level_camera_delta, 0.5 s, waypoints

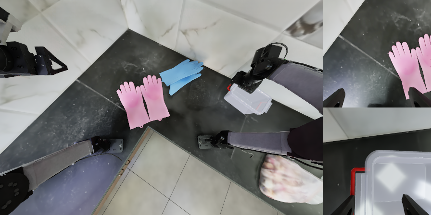R 465 461 271, 42 88 24, 72 -17 -67, 69. L -360 248 203, -2 88 47, 100 -2 7, 92. Camera 566, 2 96 28, 100 -2 0

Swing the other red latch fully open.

R492532490471501484510 L500500500
